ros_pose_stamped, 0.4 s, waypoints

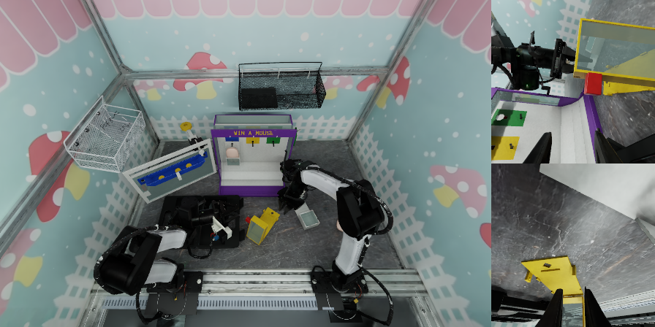R 267 -123 58, -23 26 -94, -75 -66 0, 18. L 230 84 126, 28 -94 -17, -28 9 -96, 41. Camera -126 37 881, 62 1 -78, 0 -100 -1
right_pose: {position: {x: 0.2668, y: -0.1226, z: 0.0580}, orientation: {x: -0.897, y: 0.405, z: 0.159, w: 0.074}}
right_gripper: {position: 0.0178}
left_pose: {position: {x: 0.2298, y: 0.0842, z: 0.1258}, orientation: {x: -0.202, y: 0.737, z: -0.645, w: 0.014}}
left_gripper: {position: 0.0405}

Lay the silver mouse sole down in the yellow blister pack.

right_pose: {position: {x: 0.2525, y: -0.1778, z: 0.0849}, orientation: {x: -0.963, y: 0.241, z: 0.112, w: 0.054}}
right_gripper: {position: 0.0515}
left_pose: {position: {x: 0.2408, y: 0.1017, z: 0.1111}, orientation: {x: -0.398, y: 0.693, z: -0.601, w: 0.011}}
left_gripper: {position: 0.0455}
